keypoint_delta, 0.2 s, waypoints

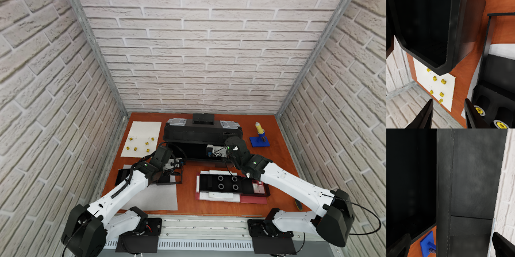R 160 659 447, -16 50 85, -2 -86 51, 93. L -157 756 401, -7 75 66, 7 66 -75, 38. Camera 895, 1 78 63, 100 -1 0

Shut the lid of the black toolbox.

R502535486512510482500530494 L479490496493497501491503495
